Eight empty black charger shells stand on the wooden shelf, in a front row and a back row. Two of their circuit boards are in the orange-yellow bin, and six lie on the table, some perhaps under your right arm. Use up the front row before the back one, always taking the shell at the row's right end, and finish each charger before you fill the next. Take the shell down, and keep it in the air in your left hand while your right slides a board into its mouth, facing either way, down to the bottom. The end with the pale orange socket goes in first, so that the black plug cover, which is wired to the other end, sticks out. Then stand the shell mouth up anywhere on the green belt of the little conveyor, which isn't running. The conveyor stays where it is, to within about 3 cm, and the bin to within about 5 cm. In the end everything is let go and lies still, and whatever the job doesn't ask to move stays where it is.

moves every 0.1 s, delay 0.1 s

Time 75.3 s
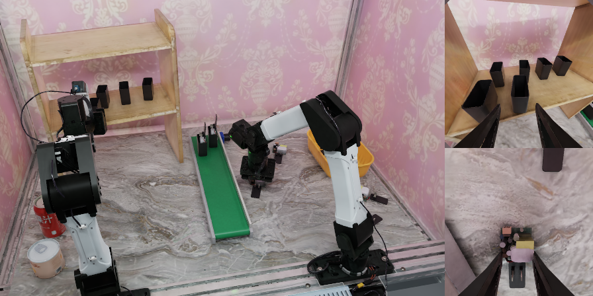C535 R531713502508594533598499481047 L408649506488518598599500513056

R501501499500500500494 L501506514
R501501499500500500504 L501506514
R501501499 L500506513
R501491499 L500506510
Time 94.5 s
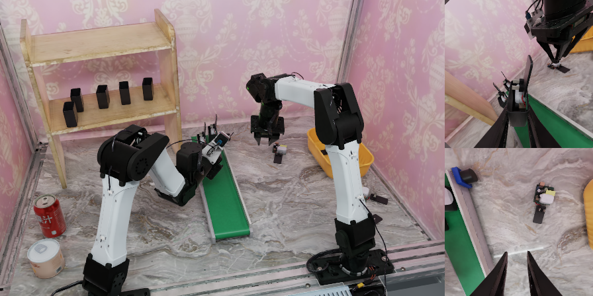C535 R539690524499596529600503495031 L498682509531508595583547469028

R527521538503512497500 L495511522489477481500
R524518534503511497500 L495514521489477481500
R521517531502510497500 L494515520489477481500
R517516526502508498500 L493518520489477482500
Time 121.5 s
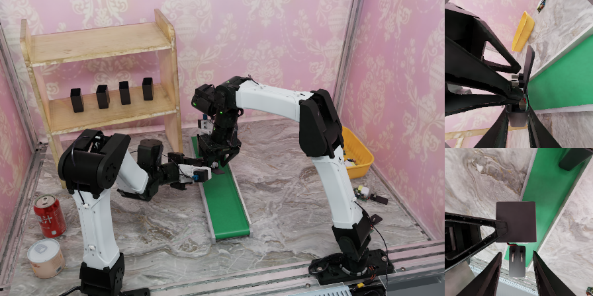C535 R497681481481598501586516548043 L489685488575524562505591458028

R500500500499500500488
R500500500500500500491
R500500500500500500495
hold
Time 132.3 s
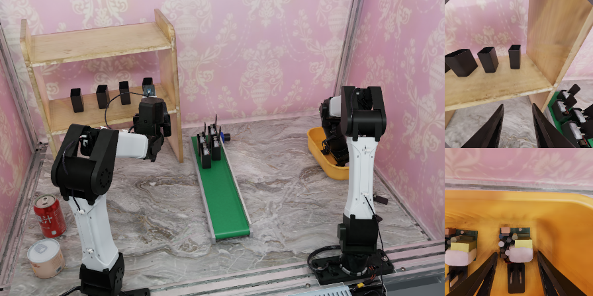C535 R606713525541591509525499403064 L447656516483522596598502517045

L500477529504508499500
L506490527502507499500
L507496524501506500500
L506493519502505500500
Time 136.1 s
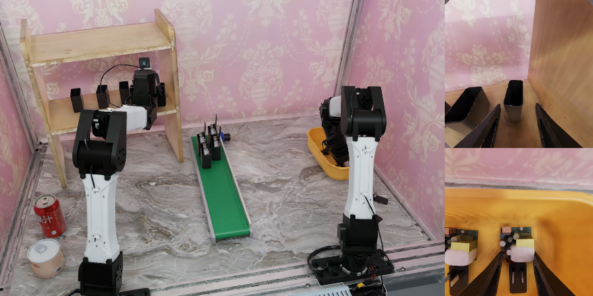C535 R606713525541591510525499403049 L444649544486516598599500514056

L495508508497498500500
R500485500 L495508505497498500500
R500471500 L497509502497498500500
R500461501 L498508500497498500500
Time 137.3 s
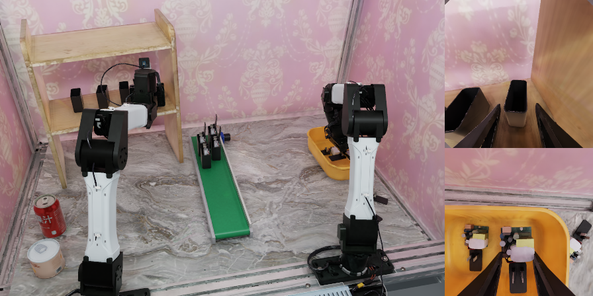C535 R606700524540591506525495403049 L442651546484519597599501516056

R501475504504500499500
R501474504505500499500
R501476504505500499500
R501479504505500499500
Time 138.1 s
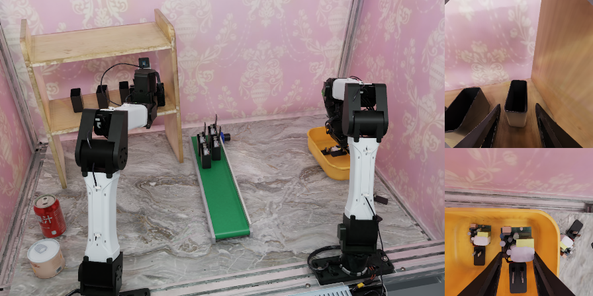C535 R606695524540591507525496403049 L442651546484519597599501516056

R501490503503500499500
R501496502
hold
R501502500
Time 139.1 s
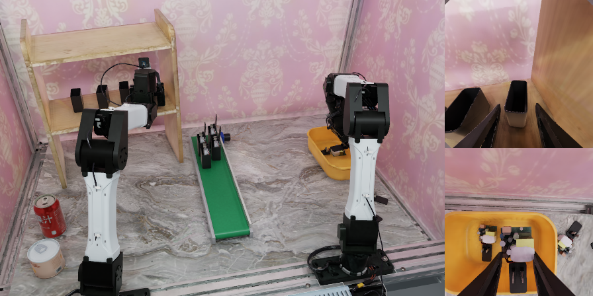C535 R606692525541591510525499403049 L442651546484519597599501516056

R500503500
R500503500
R500503500
R500503500
R500503500
R500502500
R500502500
R500502500
R500502500
R500502500
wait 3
R489499495499492502500 L500500500500500500494
R479497489498484503500 L500500500500500500494
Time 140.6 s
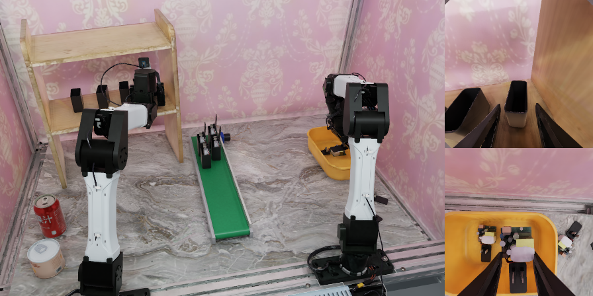C535 R606693524541591509527497404049 L442651546484519597599501516052

R471495483496478504500 L500500500500500500488
R464487483498474505500 L500500500500500500488
R462481486500472506500 L500500500500500500488
R462482485499471507500 L500500500500500500488
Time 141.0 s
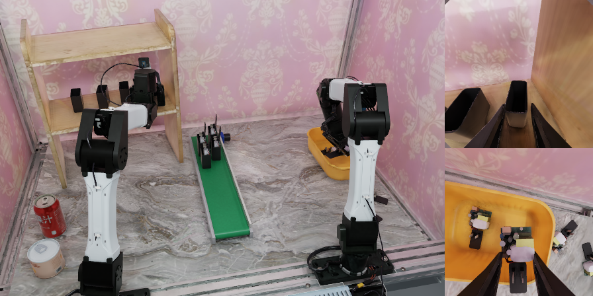C535 R598692519537592512546493411048 L442651546484519597599501516037

R463486484498471507500 L500500500500500500488
R462489483497471507500 L500500500500500500488
R462490482497471508500 L500500500500500500488
R461489482497471508500 L500500500500500500494
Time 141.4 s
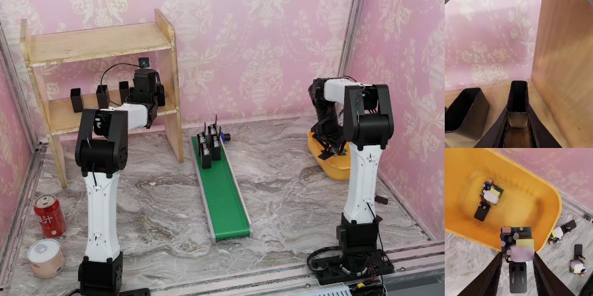C535 R587690513528594517571492430048 L442651546484519597599501516028

R462488482497471508500 L500500500500500500494
R462488481497470508500 L500500500500500500494
R462489479496470508500 L502496487500500500504
R462490477496470507500 L504491475
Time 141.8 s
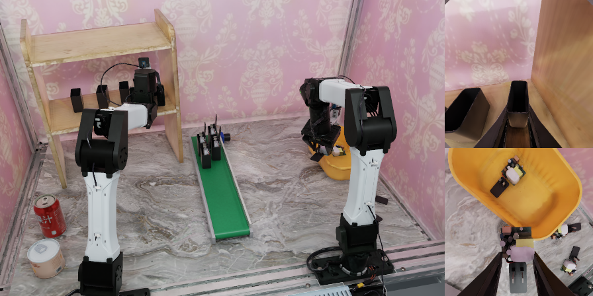C535 R578687510519596520586493449048 L442651546484518597599501516028

R461490476495471507500 L504491461
R461490475495471508500 L505491453
R462490475495471508500 L506491451
R463490474495471508500 L506490453
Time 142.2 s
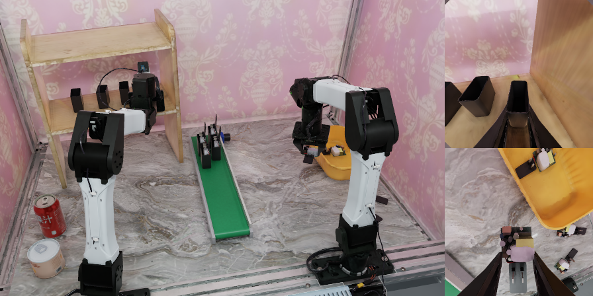C535 R568685504510598519597495475048 L444651534485520597599501515028

R463490474495471508500 L505489453
R462490473495470508500 L504488453
R462490473495471508500 L504489454503501504500
R462488474495471508500 L505490456504503507500
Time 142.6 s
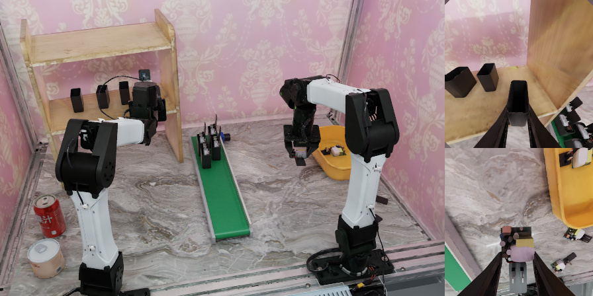C535 R558684498502599515600498502048 L447650520486521597599502514028

R462487475495471509500 L509495460505507514500
R462484476495471509500 L513497463506511519500
R462483477496471510500 L519504469506513523500
R461485477495471509500 L523508473506515524500
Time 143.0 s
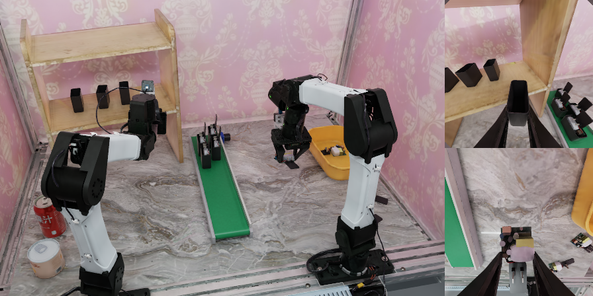C535 R548682493495599510596502529048 L450653508491518598599515507028

R462488476494471509500 L528508477506516525500
R462489476493471509500 L529507478507517524500
R462491475493471508500 L529504478509517524500
R462491474493471508500 L529504478510517524500
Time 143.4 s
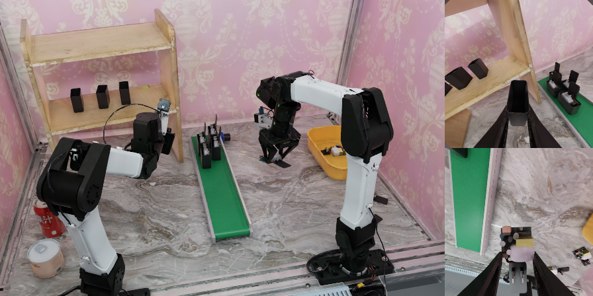C535 R538679488489599504584507554048 L459662502503517598592537491028

R462490473492470508500 L529505478510517524500
R463490473492471508500 L529505478510517524500
R464490474492471508500 L529506478509517524500
R465491472491471508500 L529508478509517524500
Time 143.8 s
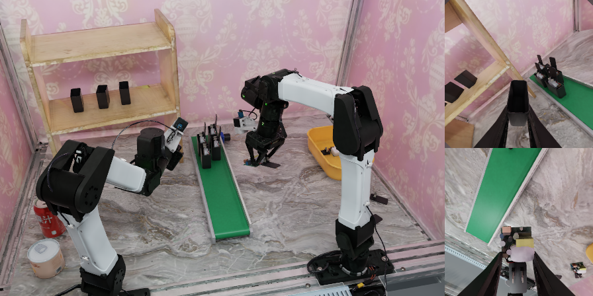C535 R528678483486599496566512574048 L468668496516515598579557478028

R467492474491474508500 L529510478508517524500
R469493476491476507500 L528513478508517524500
R474495479492483506500 L528516479507517524500
R477496482494488506500 L527519480506516524500
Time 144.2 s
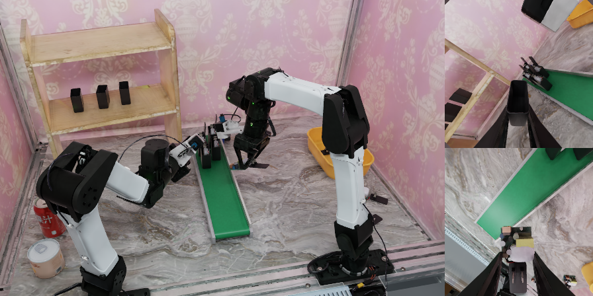C535 R518677478485598488545518587048 L477674489530516594557576469028

R481497484494493505500 L525518481505515522500
R482497486495496505500 L522516483505513519500
R483497488495498505500 L517513485504511516500
R484498489495499504500 L515512487504510514500
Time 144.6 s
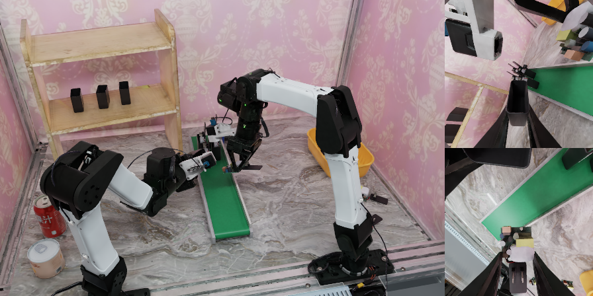C535 R515678477485598487542518589048 L483678485537520591540585465028

R484497491496499505500 L512510488503508512500
R483498492496500505500 L511510489503507510500
R484498492496500505500 L509509490502506509500
R483498493496501505500 L507509491502506508500
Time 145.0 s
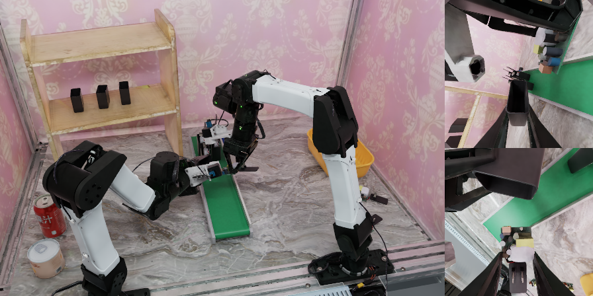C535 R512679476485598486541519589048 L487681482541522588529589465028

R486497493496501505500 L507508492501505507500
R488496493496501505500 L507508492501505507500
R491495493496500505500 L508509491501505505500
R491495493496500505500 L507509491500504504500
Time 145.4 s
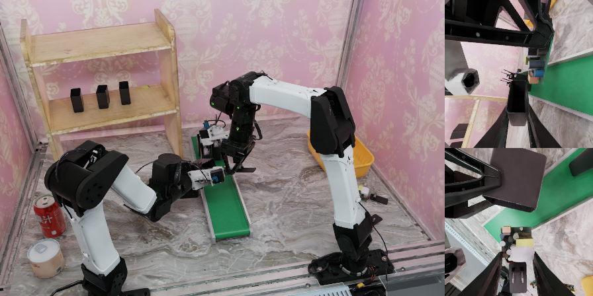C535 R511679476485598486541519589048 L489682481543523587524591465028

R491495492496500505500 L505508493500503503500
R491496492496500505500 L503504494500502502500
R492496493496500504500 L501503496
R494497495497500503500 L500502496
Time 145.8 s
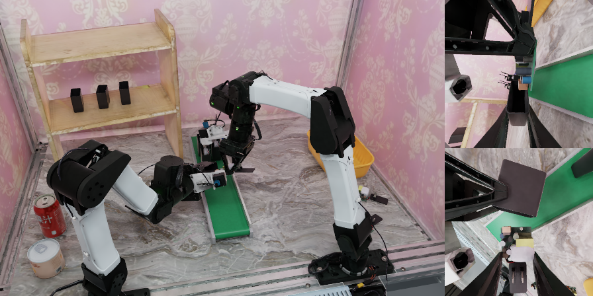C535 R510679475483597484540522589048 L490684480544524587522591464028

R497498497 L500502496
L500502496
L500502497
hold
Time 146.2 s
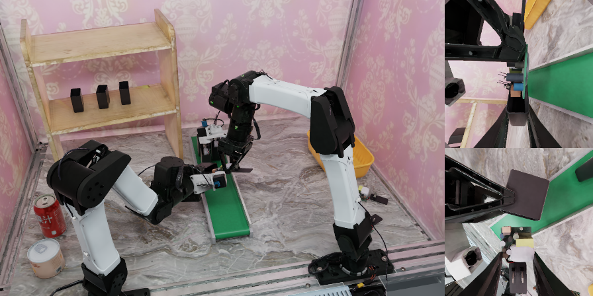C535 R509678474481597483540524588048 L490685480544525586521591463028

R502501500
L500498500
L500498500
hold
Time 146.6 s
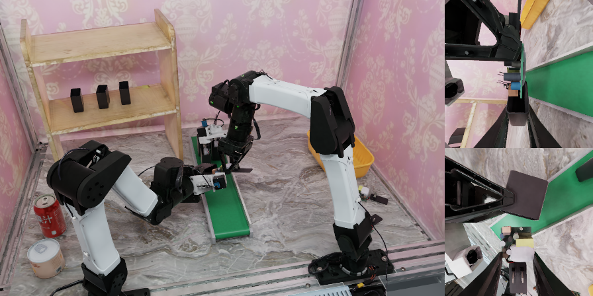C535 R509678474481597482540524588048 L490685479544525586520591464028

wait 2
R498502501
R495503501500501499500
R493504502501502499500
R491502502
R491500504502502500500
R491500507503502501500
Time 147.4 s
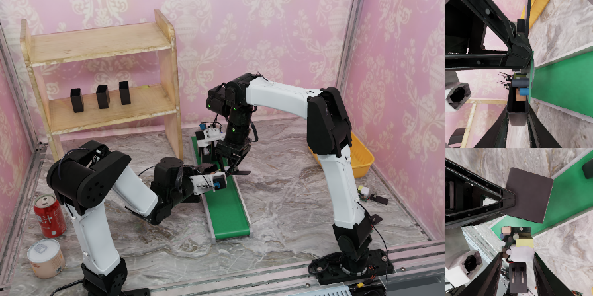C535 R507680474483597481541525588048 L490685479544525586520591464028

R491501508502502501500
R492501508
R494500509
R497500510
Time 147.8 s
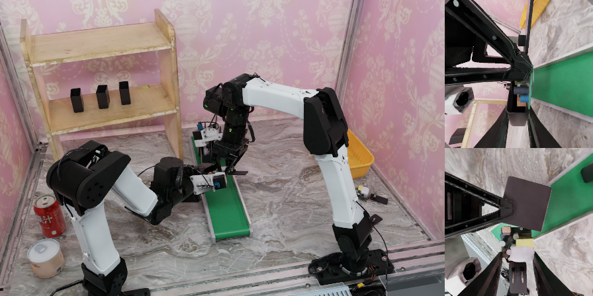C535 R505681475482597481543525587048 L490684479545524586520591464028

R500499510
R500499511
R498500511
R495501511
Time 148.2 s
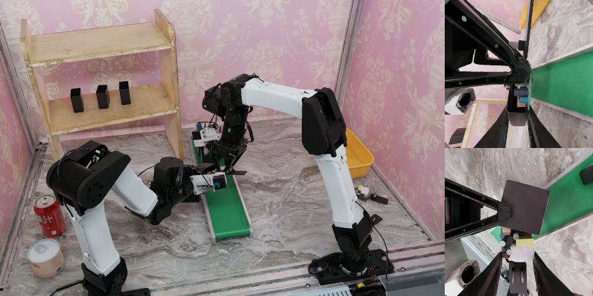C535 R505681476482597481543525587048 L490684479545524586520591464028

R495501509
R494502508503501500500
R494502507503503499500
R494502508504503499500
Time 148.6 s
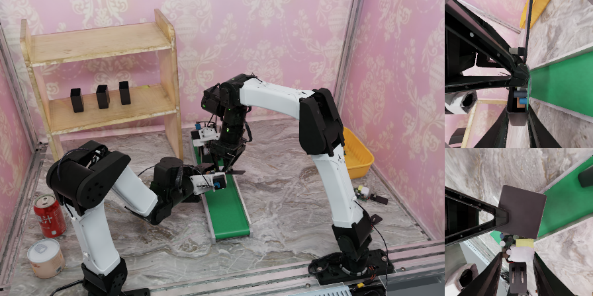C535 R504682477483597481544525586048 L490684479545525586520591464028

R492503508504506498500
R491504507505509497500
R491504507505509497500
R491503506506511496500
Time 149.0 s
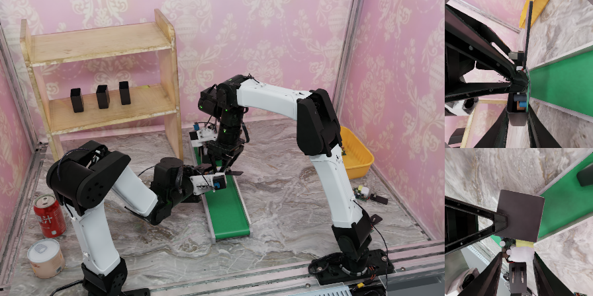C535 R502683477485597484550522584048 L490685479544525586520591463028

R490502505506513496500 L501498500
R492501505505511497500 L501497500
R491501506505510497500 L501497501
R490502507504509497500 L500497501
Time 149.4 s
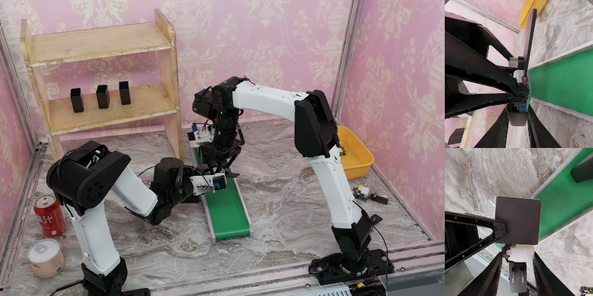C535 R500683476487598488558518580048 L490685479544525586520591463028

R489502506504508497500 L500498501
R493501505503506498500 L500499500
R497500503503504499500 L501499500
R499500503502502499500
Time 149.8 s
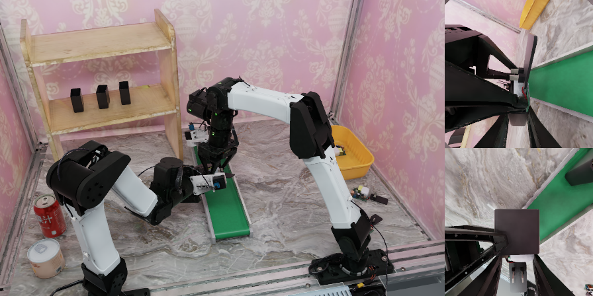C535 R498683477488599490563515576048 L490685479544525586520591464028

R499500503
R499499503
R499499503
R499500502
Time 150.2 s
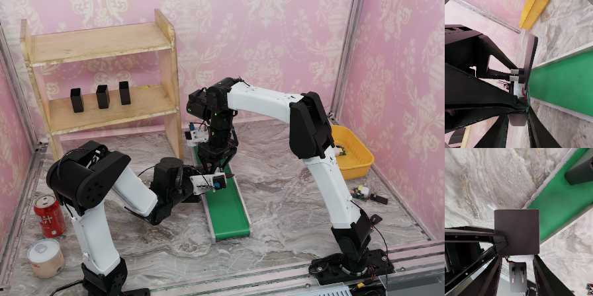C535 R498683477488599491563515576048 L490684479544524586520591464028

hold
hold
hold
R500500501501501501514
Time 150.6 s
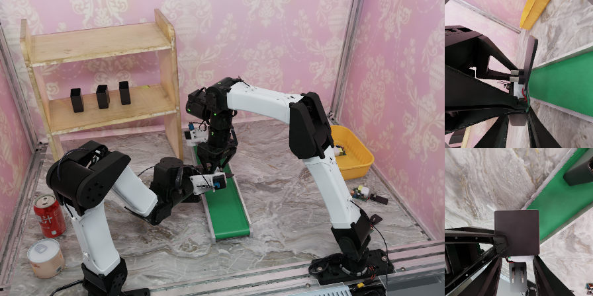C535 R497683477488599491564514576048 L490684479544524586520591464028

R500500501501500501507
hold
R498500499
R499500498
